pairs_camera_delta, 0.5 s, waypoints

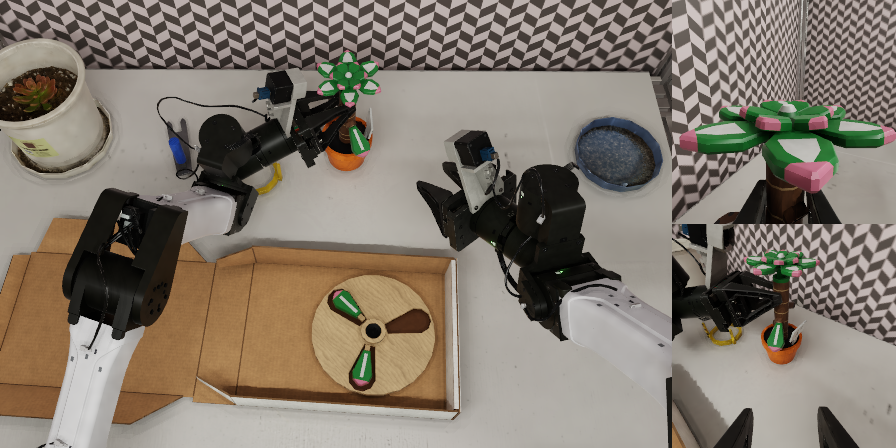R 134 -58 812, -57 -51 64, 80 -54 27, 42. L 10 -173 891, 88 -47 1, 43 79 -44, 26. Camera 851, 0 -46 -89

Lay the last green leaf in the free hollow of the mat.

R: position x=-45 y=-15 z=+13 rotation rx=+7.6 ry=-0.5 rz=+10.4 grip=+1 | L: position x=-1 y=-13 z=-29 rotation rx=+0.8 ry=+0.2 rz=+0.7 grip=-15
